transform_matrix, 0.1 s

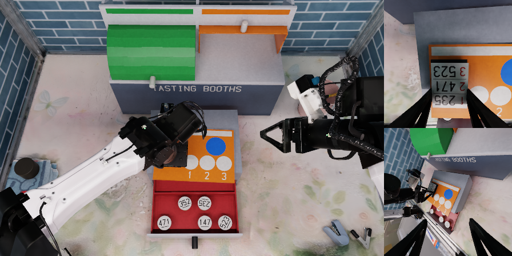R 288 -181 285, 37 64 -68, 38 -76 -52, 75. L 291 64 149, 33 -2 -94, -4 -100 1, 59. Camera 2 -4 867, 45 1 -89, 1 -100 -1
right matrix: 0.848 0.383 0.366 0.288 0.069 -0.765 0.641 -0.181 0.526 -0.518 -0.675 0.285; gripper: 0.075
left matrix: 0.944 -0.039 0.327 0.291 -0.034 -0.999 -0.023 0.064 0.328 0.010 -0.945 0.149; gripper: 0.059

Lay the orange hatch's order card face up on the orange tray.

right gripper: 0.076
left matrix: 0.946 -0.039 0.321 0.291 -0.036 -0.999 -0.016 0.065 0.321 0.004 -0.947 0.141; gripper: 0.055
